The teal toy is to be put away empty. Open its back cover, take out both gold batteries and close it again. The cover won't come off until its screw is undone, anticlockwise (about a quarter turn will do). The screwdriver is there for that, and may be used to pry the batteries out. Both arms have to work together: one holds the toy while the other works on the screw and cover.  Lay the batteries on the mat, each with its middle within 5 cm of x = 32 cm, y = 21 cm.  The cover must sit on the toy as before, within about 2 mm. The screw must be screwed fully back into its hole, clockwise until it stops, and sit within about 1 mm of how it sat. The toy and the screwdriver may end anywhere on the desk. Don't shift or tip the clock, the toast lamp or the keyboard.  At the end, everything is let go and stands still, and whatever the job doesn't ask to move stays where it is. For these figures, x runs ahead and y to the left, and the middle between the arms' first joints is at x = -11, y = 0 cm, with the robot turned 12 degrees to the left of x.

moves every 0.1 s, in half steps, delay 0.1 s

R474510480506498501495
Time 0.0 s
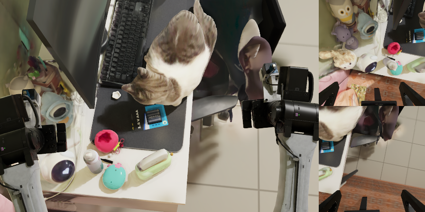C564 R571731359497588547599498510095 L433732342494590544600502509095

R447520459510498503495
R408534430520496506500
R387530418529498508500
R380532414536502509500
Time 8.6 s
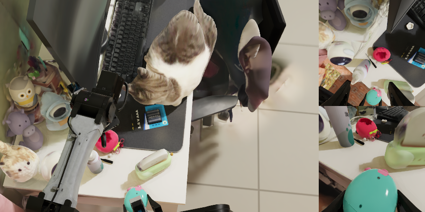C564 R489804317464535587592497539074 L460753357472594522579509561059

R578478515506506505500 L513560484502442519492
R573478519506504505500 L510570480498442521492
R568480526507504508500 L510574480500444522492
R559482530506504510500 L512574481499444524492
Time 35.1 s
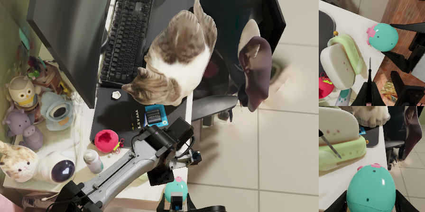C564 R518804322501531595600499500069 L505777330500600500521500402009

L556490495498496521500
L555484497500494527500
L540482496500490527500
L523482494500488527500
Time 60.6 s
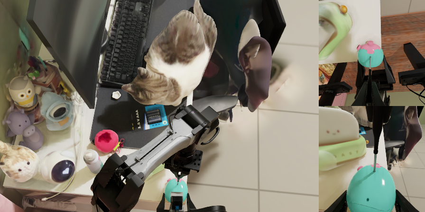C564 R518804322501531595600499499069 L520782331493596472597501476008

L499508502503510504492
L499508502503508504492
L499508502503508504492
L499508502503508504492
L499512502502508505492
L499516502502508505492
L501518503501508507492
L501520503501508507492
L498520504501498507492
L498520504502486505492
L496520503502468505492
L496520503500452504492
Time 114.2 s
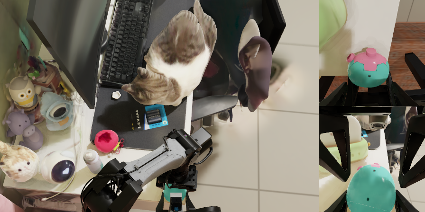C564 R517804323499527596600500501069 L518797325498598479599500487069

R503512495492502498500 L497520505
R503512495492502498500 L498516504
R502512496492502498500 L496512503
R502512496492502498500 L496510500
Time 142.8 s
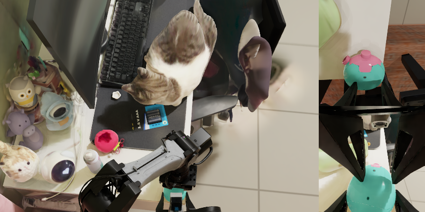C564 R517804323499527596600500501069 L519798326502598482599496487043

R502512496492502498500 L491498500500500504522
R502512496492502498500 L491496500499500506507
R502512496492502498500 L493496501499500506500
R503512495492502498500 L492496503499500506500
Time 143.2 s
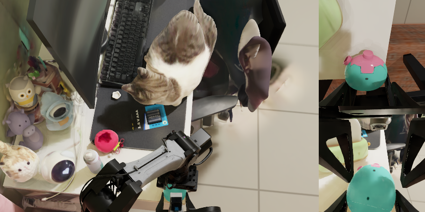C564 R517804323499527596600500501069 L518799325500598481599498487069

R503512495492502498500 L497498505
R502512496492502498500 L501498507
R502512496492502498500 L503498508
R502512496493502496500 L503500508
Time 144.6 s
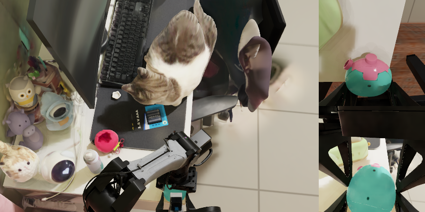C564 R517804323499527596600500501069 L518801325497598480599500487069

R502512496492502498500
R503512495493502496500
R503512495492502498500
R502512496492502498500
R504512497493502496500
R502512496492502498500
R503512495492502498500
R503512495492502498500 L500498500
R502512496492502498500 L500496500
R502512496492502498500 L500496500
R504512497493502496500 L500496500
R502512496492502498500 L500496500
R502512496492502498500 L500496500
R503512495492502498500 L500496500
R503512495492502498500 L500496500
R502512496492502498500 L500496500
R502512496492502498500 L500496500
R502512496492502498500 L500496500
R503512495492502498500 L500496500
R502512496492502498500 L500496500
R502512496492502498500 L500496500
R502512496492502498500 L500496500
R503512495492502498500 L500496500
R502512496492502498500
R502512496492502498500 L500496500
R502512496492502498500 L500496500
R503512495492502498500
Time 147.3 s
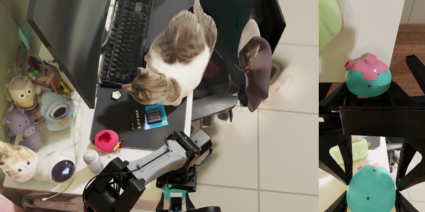C564 R517804323499527596600500501069 L518801326497598480599500487069

R502512496492502498500
R502512496492502498500
R502512496492502498500
R503512495492502498500
R503512495492502498500
R502512496493502496500
R502512496492502498500
R502512496492502498500
R502512496492502498500
R502512496492502498500
R502512496492502498500
R503512495492502498500
R503512495492502498500
R502512496492502498500
R502512496492502498500
R502512496492502498500
R503512495492502498500
R502512496492502498500 L500502500
R502512496492502498500
R502512496492502498500
R503512495492502498500
R503512495492502498500
R502512496492502498500
R502512496492502498500
R502512496492502498500
R502512496492502498500
R502512496492502498500
R503512495492502498500
R503512495492502498500
R502512496492502498500
R502512496492502498500
R502512496492502498500
R502512496492502498500
R502512496492502498500 L500502500500500500494
R502512496492502498500 L500502500500500500494
R503512495492502498500
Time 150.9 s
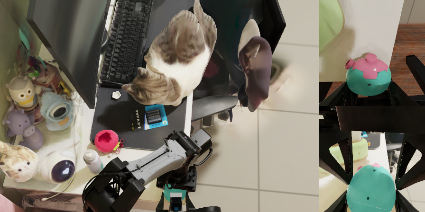C564 R517804323499527596600500501069 L518800326497598480599500487066

R503512495492502498500
R502512496492502498500
R502512496492502498500
R502512496492502498500
R503512495492502498500
R502512496492502498500
R502512496492502498500
R502512496492502498500
R503512495492502498500
R503512495492502498500
R502512496492502498500
R502512496492502498500
R502512496492502498500
R502512496492502498500
R502512496492502498500
R503512495492502498500
R503512495492502498500 L500504500
R502512496492502498500 L500504500
R502512496492502498500 L498506499
R502512496492502498500 L498506499
R502512496492502498500 L498506499499500502500
R502512496492502498500 L498508499
R503512495492502498500 L498508499
R503512495492502498500 L498508499
R502512496492502498500 L498508499
R502512496492502498500 L498508499
R502512496492502498500 L498506499
R503512495492502498500 L498506499
R503512495492502498500 L498506499
R502512496492502498500 L498506499
R502512496492502498500 L498506499
R502512496492502498500 L498506499
R502512496492502498500 L498506499
R502512496492502498500 L498506499
R503512495492502498500 L498504499
R503512495492502498500 L498506499
R502512496492502498500 L498506499
R502512496492502498500 L498506499
R502512496492502498500 L498506499
R502512496492502498500 L499506497
R502512496492502498500 L498506499
R503512495492502498500 L498506499
R503512495492502498500 L499506497
R502512496492502498500 L498506499
R504512497492502498500 L498506499
R502512496492502498500 L498506499
R503512495492502498500 L499506497
R503512495492502498500 L498506499
R502512496492502498500 L498506499
R502512496492502498500 L498506499
R502512496492502498500 L498506499
R502512496492502498500 L498506499
R502512496492502498500 L499504497499500502506
R502512496492502498500 L499502497499500502506
R503512495492502498500
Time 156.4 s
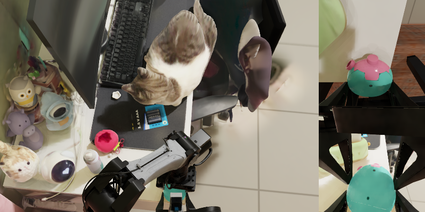C564 R517804323499527596600500501069 L518801326497598481599501487067

R503512495492502498500 L497492496
R502512496493502496500 L494488495
R502512496493502496500 L495488493
R502512496493502496500 L495488493
R502512496493502496500 L494488495
R502512496493502496500 L494488495
R502512496492502498500 L495488493
R502512496493502496500 L495488493
R502512496493502496500 L494488495
R502512496493502496500 L494488495
R502512496493502496500 L496490495
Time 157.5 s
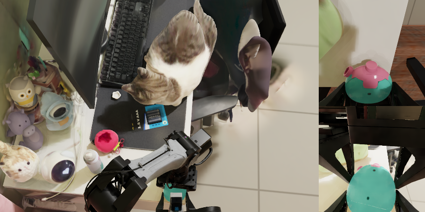C564 R517804323499527596600500501069 L518802327497598481599501487069

R502512496493502496500 L497492496
R502512496492502498500 L502496501
R502512496492502498500
R503512495493502496500 L504498502
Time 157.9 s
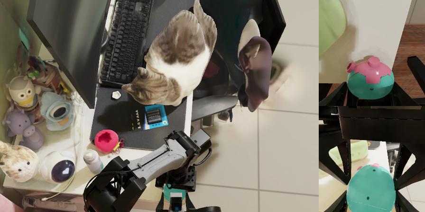C564 R517804323499527596600500501069 L517801326496598480599502488069

R503512495493502496500 L504498502
R502512496493502496500 L504498502
R502512496492502498500 L504498502
R502512496492502498500 L503498504
R502512496493502496500 L503500504
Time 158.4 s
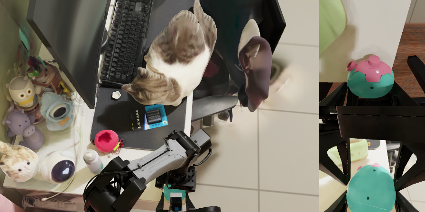C564 R517804323499527596600500501069 L517801326496598480599502487069

R502512496492502498500 L504500505
R502512496492502498500 L504500505
R503512495493502496500 L504498505
R503512495493502496500 L504494505
R502512496492502498500 L504494505504500497500
R502512496492502498500 L504494505
R502512496493502496500 L506496505
R502512496493502496500 L504500505
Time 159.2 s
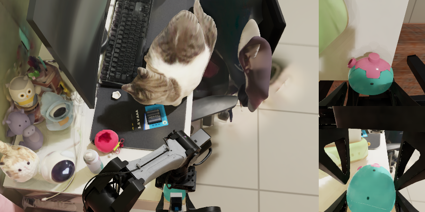C564 R517804323499527596600500501069 L517800326496598480599501487069

R502512496492502498500 L504504505
R502512496492502498500 L505504507
R503512495493502496500 L505504507
R503512495492502498500 L505504507
R502512496492502498500 L505504507
R504512497493502496500 L504504505
R502512496492502498500 L503502504
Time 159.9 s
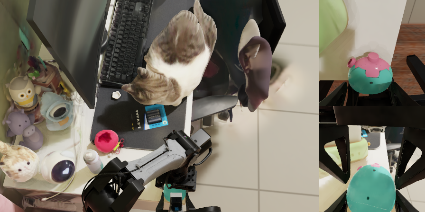C564 R517804323499527596600500501069 L517800326497598480599501487069

R502512496492502498500
R502512496493502496500
R502512496492502498500
R503512495492502498500
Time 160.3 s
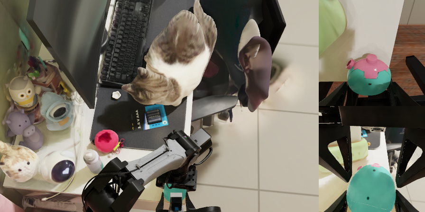C564 R517804323499527596600500501069 L518800326497598481599500487069

R503512495492502498500
R502512496492502498500 L498502499500500500495
R502512496492502498500 L498502499500500500495
R502512496493502496500
R503512495493502496500
R502512496492502498500
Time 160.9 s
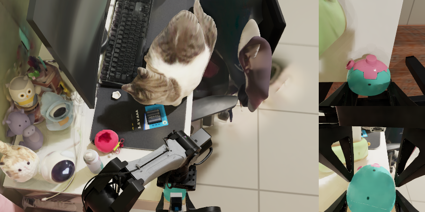C564 R517804323499527596600500501069 L518800327498598482599500487065

R502512496492502498500
R502512496492502498500 L497504496
R502512496493502496500 L499504497
R502512496493502496500 L498506499497500501500
R502512496492502498500 L500506500
R502512496492502498500 L500508500
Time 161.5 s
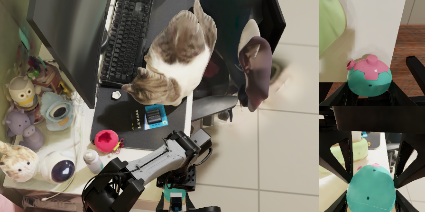C564 R517804323499527596600500501069 L517800326497598481599500487065

R502512496493502496500 L500510500496500503500
R503512495493502496500 L500510500
R503512495492502498500 L500512500
R502512496492502498500 L500512500
R502512496493502496500 L500510500
R502512496492502498500 L500510500
R502512496492502498500 L500510500
R502512496493502496500 L500510500
R502512496493502496500 L500508500
R503512495493502496500 L500508500
R502512496492502498500 L500508500
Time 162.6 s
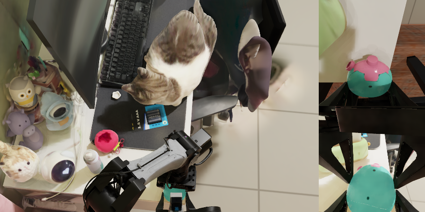C564 R517804323499527596600500501069 L517801326496598481599501487065

R502512496493502496500 L501508498
R502512496493502496500 L500508500
R502512496493502496500 L500508500
R502512496493502496500 L500508500
R502512496493502496500 L500508500
R502512496493502496500 L500508500
R502512496493502496500 L500508500
R502512496493502496500 L500508500500500500495
R502512496493502496500 L500508500500500500495
R502512496493502496500 L500508500500500500493
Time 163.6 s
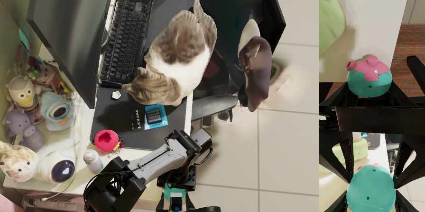C564 R517804323499527596600500501069 L517801326496598480599501487064

R502512496493502496500 L500508500500500500506
R502512496493502496500 L500508500
R502512496493502496500 L500508500
R502512496493502496500 L500508500
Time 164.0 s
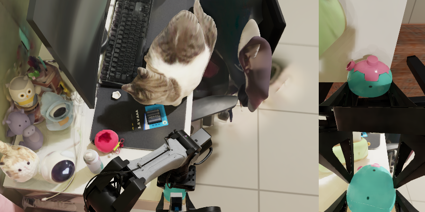C564 R517804323499527596600500501069 L517801326496598480599501487063

R502512496493502496500 L500508500
R502512496493502496500 L500508500
R503512495493502496500 L500508500
R503512495493502496500 L500508500
R502512496493502496500 L500508500
R502512496493502496500 L500508500
R502512496493502496500 L500508500
R502512496493502496500 L500508500
R502512496493502496500 L500508500
R502512496493502496500 L500508500
R502512496493502496500 L500508500
R502512496493502496500 L500508500
R502512496493502496500 L500508500
R502512496493502496500 L500502500500500500514
R502512496493502496500 L500498500501500498509
R502512496493502496500 L501496498
R502512496493502496500 L499486497
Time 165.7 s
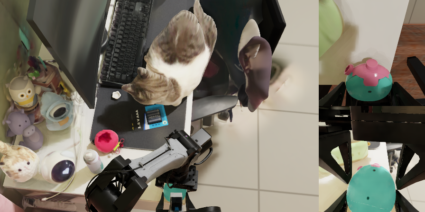C564 R517804323499527596600500501069 L518802327496598480599501487073

R502512496493502496500 L496484495
R502512496493502496500 L496484495
R502512496493502496500 L496484495
R502512496493502496500 L496484495
R502512496493502496500 L496484495
R503512495493502496500 L496484495
R503512495493502496500 L497486496
R502512496493502496500 L497486496
R502512496493502496500 L497486496
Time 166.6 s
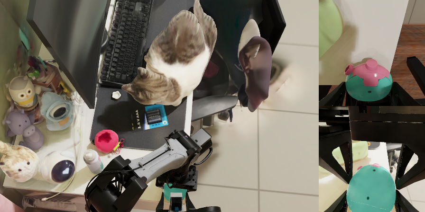C564 R517804323499527596600500501069 L518802327496598480599501487072

R502512496493502496500 L499490497
R502512496493502496500 L499496497
R502512496493502496500
R502512496493502496500
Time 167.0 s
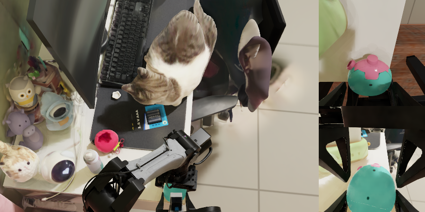C564 R517804323499527596600500501069 L517800326497598481599501487072

R502512496493502496500
R502512496493502496500 L500500500502500501494
R502512496493502496500 L500500500500500500494
R502512496493502496500
R502512496493502496500
R502512496493502496500
